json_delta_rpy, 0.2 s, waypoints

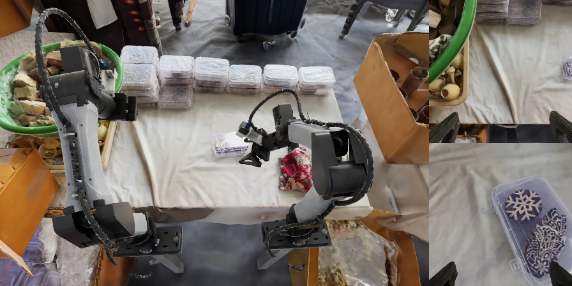R 281 -96 72, 14 71 -69, 95 -29 -10, 93. L 276 273 321, 48 -1 -88, -3 -100 0, 93. Camera -176 24 878, 52 -2 -85, -5 -100 -1

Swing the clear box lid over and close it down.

{"right": {"position": {"x": 1.4, "y": -2.7, "z": -7.1}, "rotation": {"roll": -3.5, "pitch": -3.6, "yaw": 0.1}}, "left": {"position": {"x": 0.0, "y": 0.0, "z": 0.1}}}
